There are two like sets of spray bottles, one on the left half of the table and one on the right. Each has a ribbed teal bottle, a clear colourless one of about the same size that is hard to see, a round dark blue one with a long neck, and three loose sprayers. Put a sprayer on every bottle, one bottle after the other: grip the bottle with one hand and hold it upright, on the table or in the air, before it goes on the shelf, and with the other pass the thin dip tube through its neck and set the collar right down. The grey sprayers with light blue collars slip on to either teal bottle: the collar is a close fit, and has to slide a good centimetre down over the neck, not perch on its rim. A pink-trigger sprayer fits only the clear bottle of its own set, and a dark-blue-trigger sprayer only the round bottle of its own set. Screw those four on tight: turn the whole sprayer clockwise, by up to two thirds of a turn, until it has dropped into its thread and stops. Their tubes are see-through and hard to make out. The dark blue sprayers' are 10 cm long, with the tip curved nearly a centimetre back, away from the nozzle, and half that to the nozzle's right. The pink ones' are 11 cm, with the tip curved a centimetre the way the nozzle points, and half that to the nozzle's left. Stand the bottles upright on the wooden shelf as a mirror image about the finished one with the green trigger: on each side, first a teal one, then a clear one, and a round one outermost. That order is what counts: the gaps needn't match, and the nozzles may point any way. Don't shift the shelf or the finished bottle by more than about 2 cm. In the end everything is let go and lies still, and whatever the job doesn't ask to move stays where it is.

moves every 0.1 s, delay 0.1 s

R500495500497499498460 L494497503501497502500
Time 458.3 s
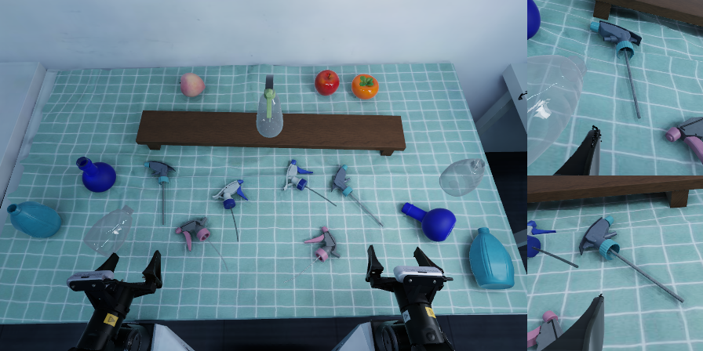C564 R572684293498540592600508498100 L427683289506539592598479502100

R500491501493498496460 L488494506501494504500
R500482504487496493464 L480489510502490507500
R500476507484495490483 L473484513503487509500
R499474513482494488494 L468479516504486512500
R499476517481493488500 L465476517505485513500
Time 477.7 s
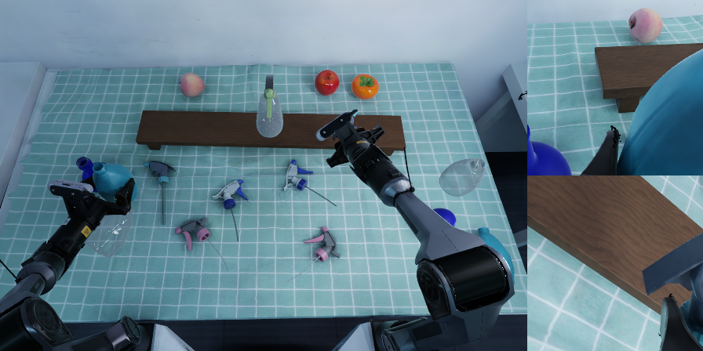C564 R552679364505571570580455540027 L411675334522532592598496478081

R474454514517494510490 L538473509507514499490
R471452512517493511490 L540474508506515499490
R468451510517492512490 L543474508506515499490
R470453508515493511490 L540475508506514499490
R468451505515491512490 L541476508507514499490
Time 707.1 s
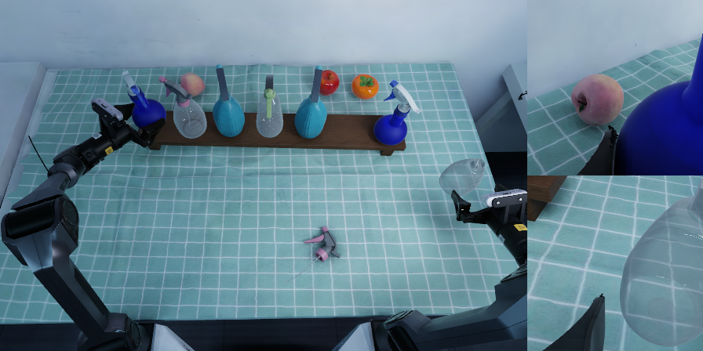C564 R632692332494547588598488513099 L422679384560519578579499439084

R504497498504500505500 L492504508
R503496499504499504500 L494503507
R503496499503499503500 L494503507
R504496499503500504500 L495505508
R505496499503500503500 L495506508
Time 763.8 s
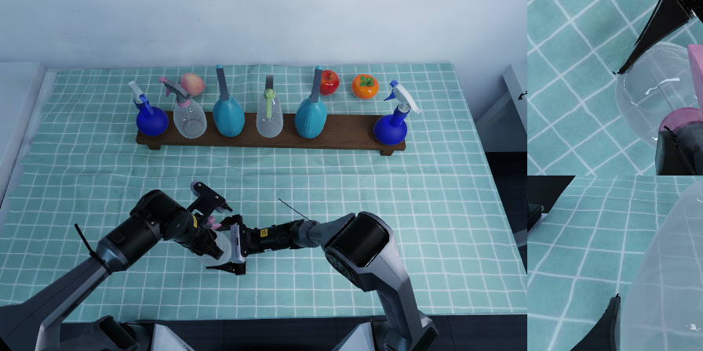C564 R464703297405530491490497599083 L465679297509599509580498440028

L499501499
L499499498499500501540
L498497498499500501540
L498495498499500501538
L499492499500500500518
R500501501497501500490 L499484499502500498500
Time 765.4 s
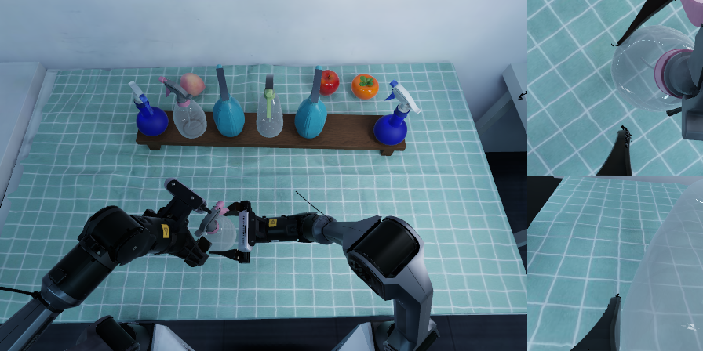C564 R469690305403526502500491600083 L464662295522594527580498441071

R528480531500517499490 L499486501504500497500
R522488523500513499490 L499486501504500498500
R523489523500513499490 L499486501504500498500
R526488525500515500490 L499487501504500498500
R530485530500517500490 L499490501503500498500
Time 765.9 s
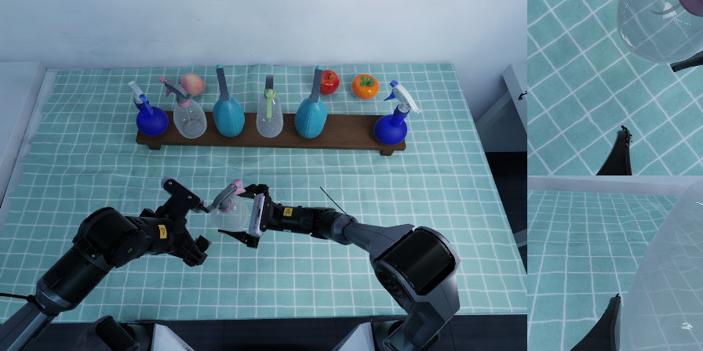C564 R476681314405524518516489598083 L464660295523593528581498441071

R523491523500513500490 L499494500
R524492523499514500490 L499497500
R528492524499515500490
R532490527500517500490
R535489530500519501490
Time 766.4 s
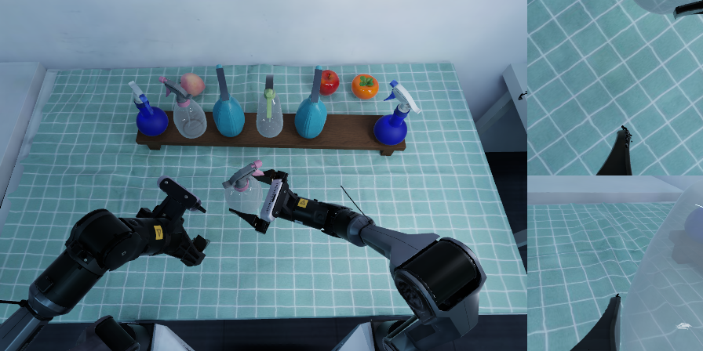C564 R485673324409520538536489593083 L464658295525592531581498441071

R536490530500519501490
R535492529500518501490
R536494529499519500490
R538495528499519500490
R537497526499518500490
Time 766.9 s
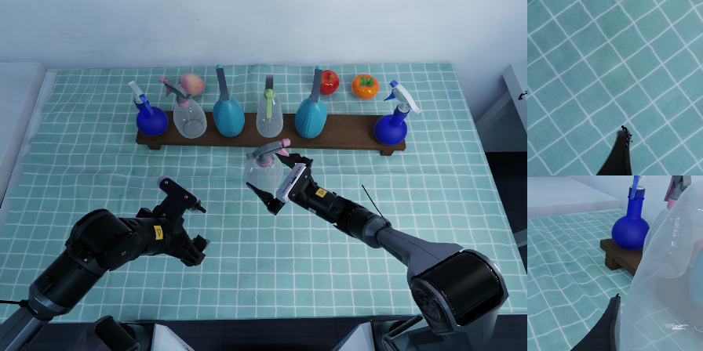C564 R498666336420515558557490581083 L464658295525592531581498441071

R539498526499519501490
R540499527498519501490
R538500525498518501490
R540502525498518501490
R541503525498519501490
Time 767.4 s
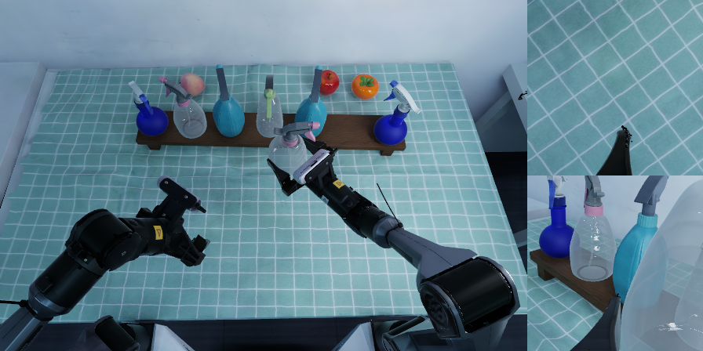C564 R511663347436513576575493565083 L464658295525592531581498441071

R540504523497518500490
R541506523497518500490
R542508523497518500490
R540507522497517500490
R541510524496518500490
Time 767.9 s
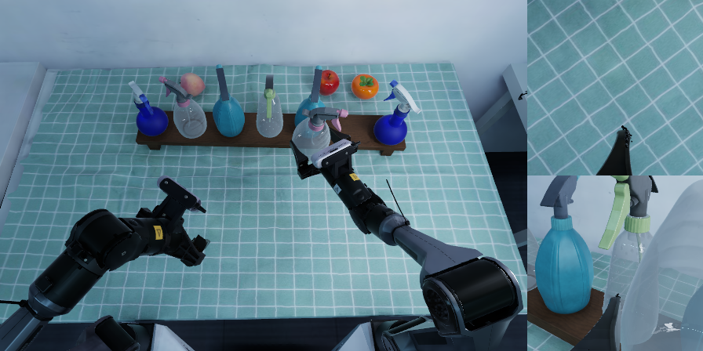C564 R526663356455512588589496546083 L464658295525592531581498441071

R541513525495518500490
R540515524495518500490
R539518524495517500490
R539521524495517500490
R539522525494516500490
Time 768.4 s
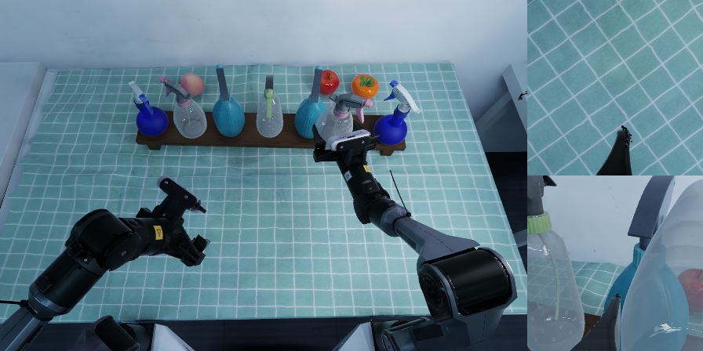C564 R541666365477514596597499524083 L464658295525592531581498441071

R535523526494515499490
R530523525495512499490
R523523521495510499490
R519521517496508499490
R514517513496506499490
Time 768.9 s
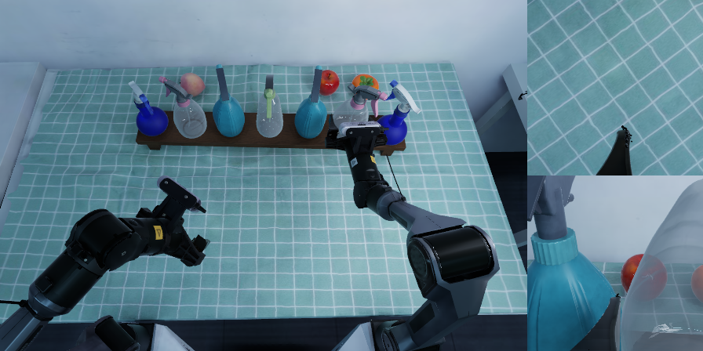C564 R552673375494518598600501506083 L464658295525592531581498441071

R511514512497504499490
R509513511497503499490
R507513509497502498490
R506513508497502498490
R506512508497502498490
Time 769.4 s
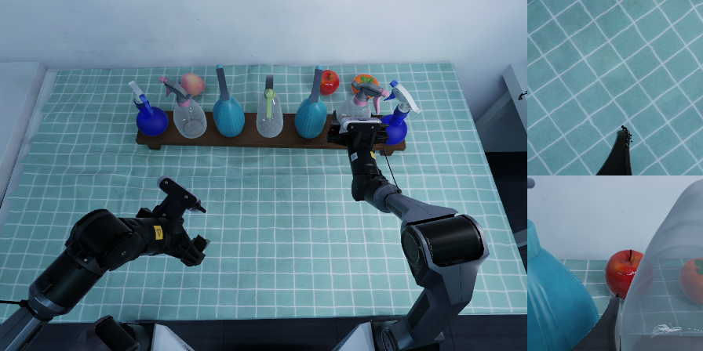C564 R555676379499520598600501501083 L464658295525592531581498441071

R506512508497502499490
R506512507497502499490
R505510504497501499490
R504509502
R503508501
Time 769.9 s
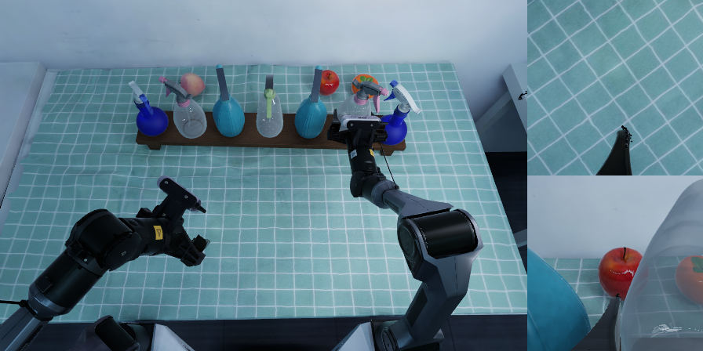C564 R556678382501520598600501499083 L464658295525592531581498441071

R503507501
R502507501
R502507501
R501506501
R501504500
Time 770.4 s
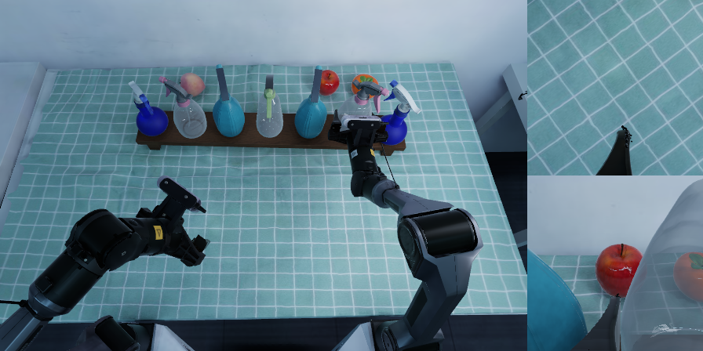C564 R557679382501522598600501499083 L464658295525592531581498441071

hold
hold
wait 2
R499505500
R499510501
R499516501501500501490
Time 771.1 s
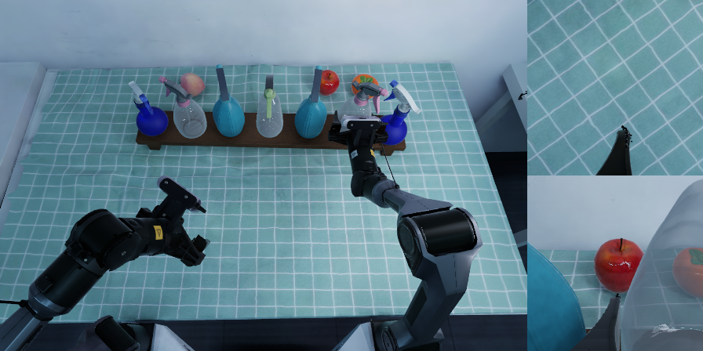C564 R557681382501523597600500499083 L464658295525592531581498441071

R499515501
R499512501502501502490
R499507500
R499506499
R499506499
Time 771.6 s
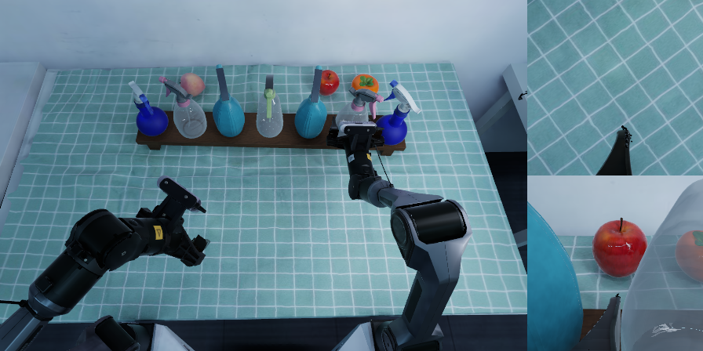C564 R557687382501524597600499499083 L464658295525592531581498441071

R499506499
R499506499
R498506499
R498505498
R498505498
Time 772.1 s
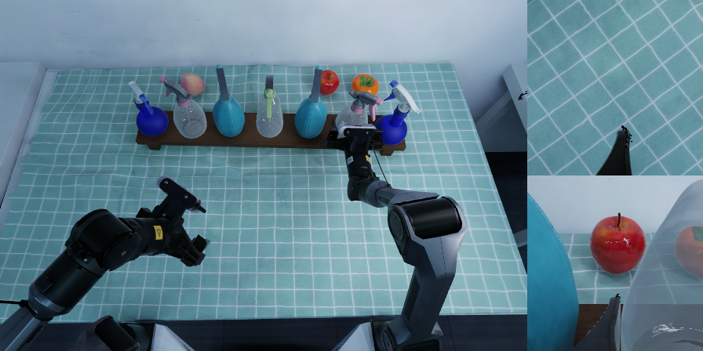C564 R557689383502523597600500498083 L464658295525592531581498441071

R498505498
R498505498
R498505498
R498505498
R498505498
